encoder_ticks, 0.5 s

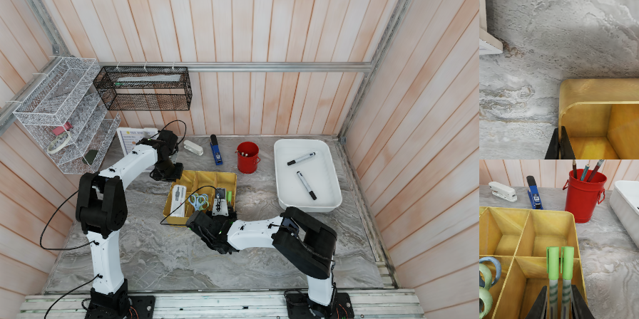R joints 63 107 59 -6 59 45, 308 -12 97, 89 -11 -43, -9 -99 6, 24. L joints -14 120 99 -57 -1 -9, 439 199 73, 19 -3 -98, -9 -100 1, 3. Camera -124 -59 878, 64 -1 -77, -1 -100 0
2769,3267,2722,1981,2716,2557,24,1890,3419,3177,1396,2038,1943,3

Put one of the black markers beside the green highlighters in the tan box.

2622,3150,2730,1883,2596,2610,31,1888,3419,3169,1388,2032,1949,0
